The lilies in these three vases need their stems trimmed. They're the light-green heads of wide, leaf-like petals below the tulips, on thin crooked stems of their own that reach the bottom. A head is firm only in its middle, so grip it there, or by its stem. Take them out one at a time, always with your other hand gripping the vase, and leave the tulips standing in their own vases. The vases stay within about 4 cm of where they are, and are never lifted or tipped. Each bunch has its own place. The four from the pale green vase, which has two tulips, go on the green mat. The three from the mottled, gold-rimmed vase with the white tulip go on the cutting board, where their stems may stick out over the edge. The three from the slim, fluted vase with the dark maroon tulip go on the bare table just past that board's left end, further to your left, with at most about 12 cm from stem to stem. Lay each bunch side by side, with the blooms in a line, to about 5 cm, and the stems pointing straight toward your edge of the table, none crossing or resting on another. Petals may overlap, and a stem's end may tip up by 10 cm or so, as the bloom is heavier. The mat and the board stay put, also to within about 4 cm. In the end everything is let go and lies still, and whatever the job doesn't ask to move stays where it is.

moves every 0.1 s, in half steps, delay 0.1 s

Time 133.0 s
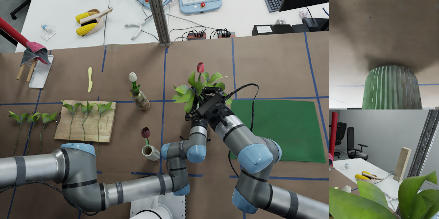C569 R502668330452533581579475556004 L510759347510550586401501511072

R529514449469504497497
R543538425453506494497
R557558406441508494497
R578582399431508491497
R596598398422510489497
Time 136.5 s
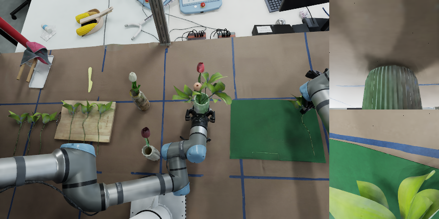C569 R630764333460576448589546497004 L510759347510550586401501511072

R500524500
R500516500
R500508500
R500504500
hold
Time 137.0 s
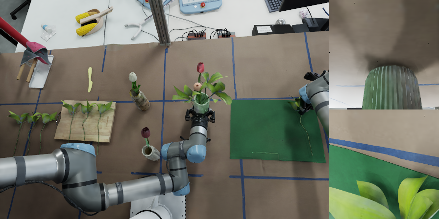C569 R630767333460576448589546497004 L510759347510550586401501511072

hold
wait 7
R500500500500500500517
R500500500500500500517
R500500500500500500517
R500500500500500500517
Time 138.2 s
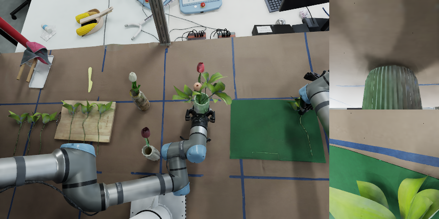C569 R630767333459575448589546497012 L510759347510550586401501511072

R500500500500500500509
hold
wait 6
R504494503
R508486507
R517470514
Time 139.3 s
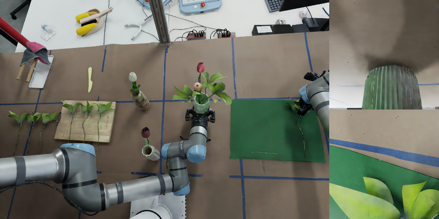C569 R630767333459575448589546497021 L510759347510550586401501511072

R525458520
R527436524503498496500
R528420525503496494500
R520396519511492487506
R508378514518488479506
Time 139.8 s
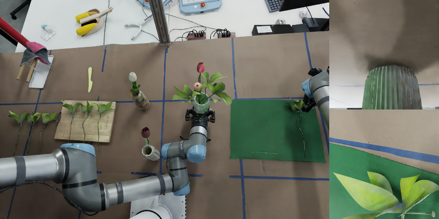C569 R633759336461577449590544498021 L510759347510550586401501511072

R481368495527486471520
R457362481538484465520
R419366465548484464526
R389372457557484463524
R355388451566490470523
